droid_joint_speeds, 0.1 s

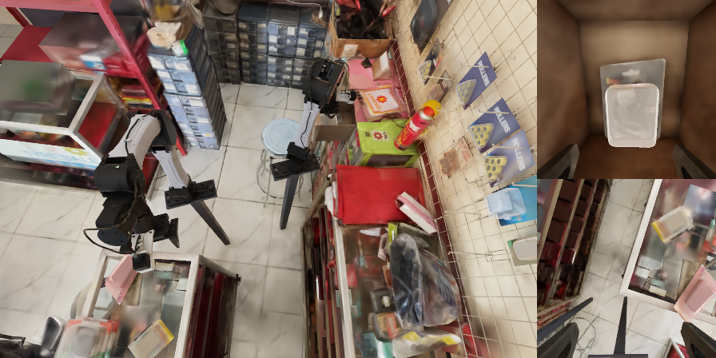R joints -13 76 99 -85 -5 -11, 271 -276 594, 46 -1 -89, -2 -100 0, 92. L joints 138 109 67 -39 12 63, -246 493 294, 3 23 -97, 96 -28 -4, 84. Camera 466 -26 1313, -39 11 -91, 28 96 0

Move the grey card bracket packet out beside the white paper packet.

[0.00, 0.00, 0.00, 0.00, 0.00, 0.00, 0.00, 0.01, 0.08, -0.02, 0.07, 0.00, 0.01, 0.07]
